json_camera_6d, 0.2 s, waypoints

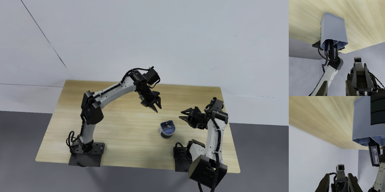R 214 109 867, -67 -5 74, -46 81 -37, 28. L 75 72 848, 54 73 42, 68 -67 29, 27. Camera 979, 1 -50 -86
{"right": {"position": [0.214, 0.109, 0.867], "rotation": [0.578, 0.587, 0.567, -0.461, 0.808, -0.366], "gripper": 0.028}, "left": {"position": [0.075, 0.072, 0.848], "rotation": [-0.496, -0.132, 0.858, 0.683, -0.669, 0.292], "gripper": 0.027}}

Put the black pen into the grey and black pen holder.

{"right": {"position": [0.214, 0.109, 0.868], "rotation": [0.579, 0.585, 0.568, -0.461, 0.809, -0.365], "gripper": 0.028}, "left": {"position": [0.073, 0.077, 0.848], "rotation": [-0.504, -0.102, 0.858, 0.686, -0.651, 0.325], "gripper": 0.028}}
